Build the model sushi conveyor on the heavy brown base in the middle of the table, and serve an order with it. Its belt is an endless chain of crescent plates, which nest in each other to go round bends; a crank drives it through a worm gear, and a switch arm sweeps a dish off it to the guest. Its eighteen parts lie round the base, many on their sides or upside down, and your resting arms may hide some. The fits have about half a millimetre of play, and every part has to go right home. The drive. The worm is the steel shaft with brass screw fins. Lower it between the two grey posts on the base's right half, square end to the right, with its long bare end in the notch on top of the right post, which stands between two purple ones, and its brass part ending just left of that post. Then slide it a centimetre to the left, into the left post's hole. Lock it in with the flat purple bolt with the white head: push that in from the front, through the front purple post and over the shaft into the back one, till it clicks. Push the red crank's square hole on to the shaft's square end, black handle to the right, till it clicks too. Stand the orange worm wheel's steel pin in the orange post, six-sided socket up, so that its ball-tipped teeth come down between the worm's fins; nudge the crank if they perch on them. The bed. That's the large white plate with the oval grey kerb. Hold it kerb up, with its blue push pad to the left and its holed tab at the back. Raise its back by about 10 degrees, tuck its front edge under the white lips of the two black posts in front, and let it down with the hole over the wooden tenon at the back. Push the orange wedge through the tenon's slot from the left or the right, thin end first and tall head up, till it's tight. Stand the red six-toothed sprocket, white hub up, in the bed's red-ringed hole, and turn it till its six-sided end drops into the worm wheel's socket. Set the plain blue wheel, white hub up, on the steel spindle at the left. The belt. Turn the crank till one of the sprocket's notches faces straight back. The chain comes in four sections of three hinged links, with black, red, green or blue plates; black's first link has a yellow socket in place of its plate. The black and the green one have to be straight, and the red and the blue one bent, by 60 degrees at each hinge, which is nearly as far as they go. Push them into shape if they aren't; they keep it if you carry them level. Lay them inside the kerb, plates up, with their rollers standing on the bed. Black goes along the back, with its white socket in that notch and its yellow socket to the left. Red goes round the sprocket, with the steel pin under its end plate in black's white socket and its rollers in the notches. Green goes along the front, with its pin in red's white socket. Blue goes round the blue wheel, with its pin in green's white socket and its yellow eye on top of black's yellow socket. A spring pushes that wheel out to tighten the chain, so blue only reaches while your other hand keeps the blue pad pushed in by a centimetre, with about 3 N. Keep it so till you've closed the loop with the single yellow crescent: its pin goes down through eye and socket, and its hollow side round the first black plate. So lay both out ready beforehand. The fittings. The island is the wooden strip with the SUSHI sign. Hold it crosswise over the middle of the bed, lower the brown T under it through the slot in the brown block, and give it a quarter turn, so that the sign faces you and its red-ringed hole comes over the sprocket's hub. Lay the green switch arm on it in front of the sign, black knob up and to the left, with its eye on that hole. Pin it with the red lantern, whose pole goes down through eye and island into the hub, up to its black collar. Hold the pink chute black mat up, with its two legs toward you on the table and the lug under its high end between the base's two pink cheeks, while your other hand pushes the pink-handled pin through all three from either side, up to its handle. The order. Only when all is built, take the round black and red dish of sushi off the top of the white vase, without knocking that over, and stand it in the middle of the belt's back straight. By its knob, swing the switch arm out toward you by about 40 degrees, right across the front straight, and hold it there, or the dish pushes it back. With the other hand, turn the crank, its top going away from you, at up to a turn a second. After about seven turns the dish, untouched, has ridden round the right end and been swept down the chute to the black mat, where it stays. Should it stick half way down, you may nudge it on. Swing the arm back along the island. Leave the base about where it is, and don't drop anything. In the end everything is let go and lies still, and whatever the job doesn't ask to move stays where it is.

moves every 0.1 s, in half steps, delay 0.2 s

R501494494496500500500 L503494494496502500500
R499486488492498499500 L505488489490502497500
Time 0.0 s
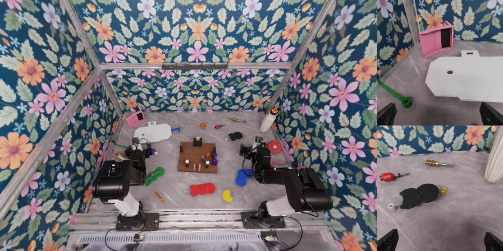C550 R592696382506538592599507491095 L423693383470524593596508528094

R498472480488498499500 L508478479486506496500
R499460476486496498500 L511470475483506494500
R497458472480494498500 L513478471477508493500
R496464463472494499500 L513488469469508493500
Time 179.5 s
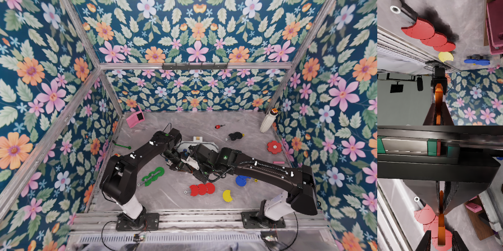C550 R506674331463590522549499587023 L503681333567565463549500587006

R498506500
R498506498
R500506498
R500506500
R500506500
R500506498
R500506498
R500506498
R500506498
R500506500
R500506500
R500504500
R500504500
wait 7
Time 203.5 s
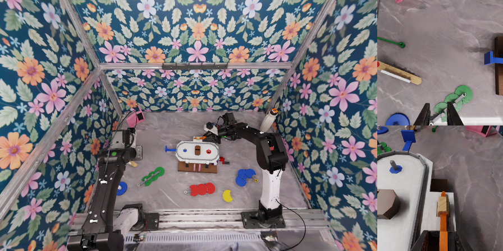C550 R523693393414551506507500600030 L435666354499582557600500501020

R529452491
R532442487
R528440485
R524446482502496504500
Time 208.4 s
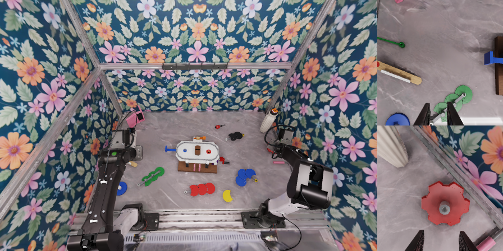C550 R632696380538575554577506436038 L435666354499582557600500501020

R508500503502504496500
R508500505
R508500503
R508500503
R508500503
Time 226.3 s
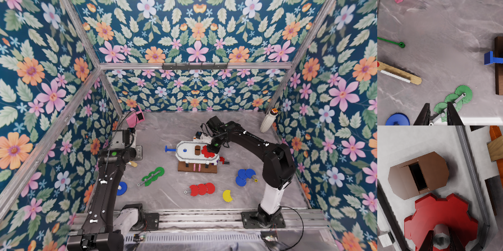C550 R529692371475596513543499590018 L435666354499582557600500501020

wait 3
R498500500500500500525
R500500500500500500525
R500500500500500500518
hold
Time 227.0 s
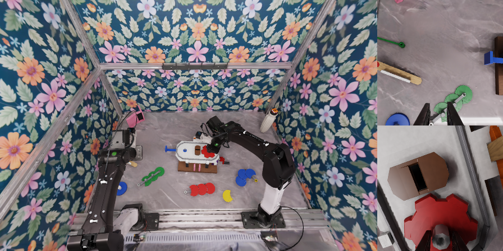C550 R528692371475596514543499590041 L435666354499582557600500501020

R505502494
R505502494
R505502494
R505502494
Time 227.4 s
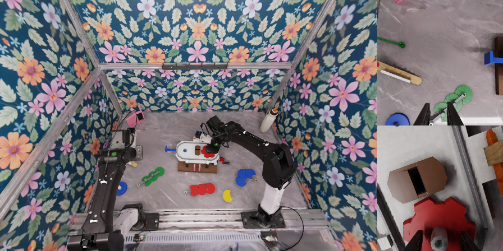C550 R528692372474596514543499590041 L435666354499582557600500501020

R505502494
R505502494
R505502494
R505502494
R505502494
R505502494
R504500496
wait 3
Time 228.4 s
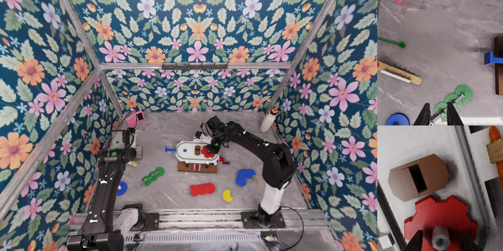C550 R528692371475596513543499590041 L435666354499582557600500501020

hold
R504488498 L489514489496486498500
R506476499 L477526475492470495500
R506462499 L455552453485442488500
R506448501 L437568435482420484500
R508436499 L421584417476398481518
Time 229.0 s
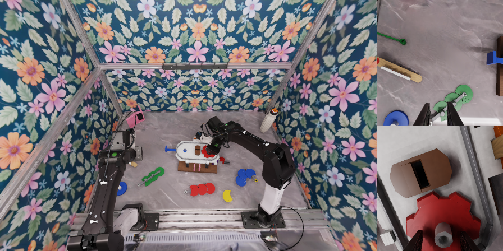C550 R529691370476596511543500590041 L433669352496583555599498511020

R511428495 L414592406472386479518
R513428493 L412592402472380479510
R513428493 L414592400472378479500
R525440489508510505500 L426584407474390481500
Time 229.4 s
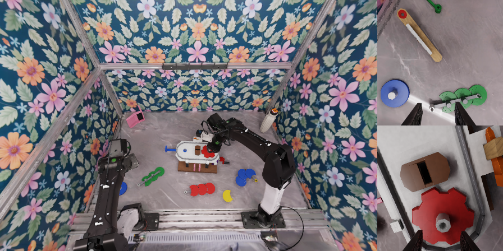C550 R530685370476597511543501590041 L421682340480590538580493559038

R538450486510518505500 L435580414476400481500
R562452483513532507500 L451570432481424486500
R579458480517542510500 L463564450485442490500
R599458481521558512500 L477550473492466497500
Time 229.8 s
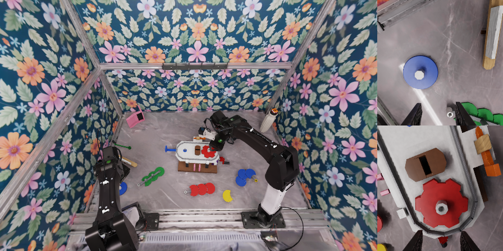C550 R535680368476596513548500588041 L409695327476596514539496592038

R610456484527568513500 L481542488496480500500
R624452485531578515500 L487524493498490502500
R634450486533584516500 L489514493496492502500
R634452486533584516500 L493508491496494502500
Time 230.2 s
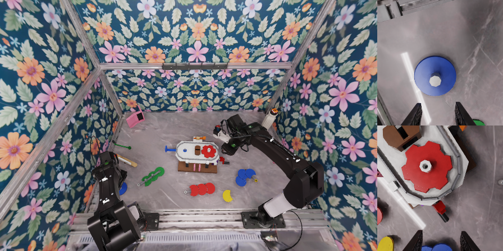C550 R553676362478594526572497569041 L407701325477597509527497596038

R630454486531582515500 L495508489494496501500
R614462488527572513500 L497508488494496501500
R604466489525566511500 L498508486494496499500
R583472493521554510500 L498508486494496499500
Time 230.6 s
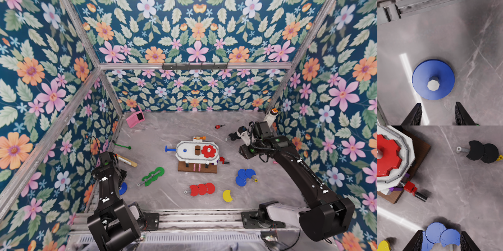C550 R575671357487588545594497533041 L406701326476597510527496596038

R571474494519546508500 L498508486492496499500
R555476498517536506500 L500510486492496499500
R540480500516528504500 L500510486492496499500
R524484503514518502500 L500508486494496499500
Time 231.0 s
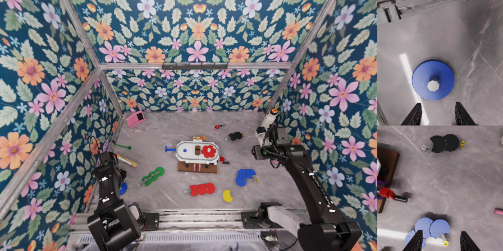C550 R588668355496585552600499508041 L406701326476597510526497596038

R513486505512510501500 L500508486494496499500
R509486507512506499500 L500508486494496499500
R507484509512506499500 L500508486494496499500
R505484509512504499500 L500508486494496499500
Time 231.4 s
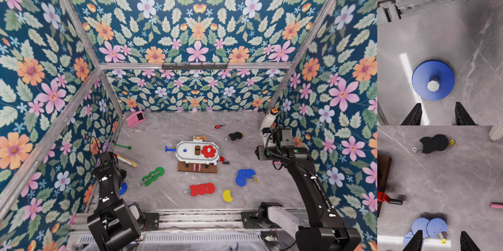C550 R590668354498585553600500503041 L406701326476597510526497596038

R505484509512504499500 L500508486494496499500
R505484509512504499500 L499506488494496501500
R505484509512504499500 L499504490
R505484509512504499500 L501502492
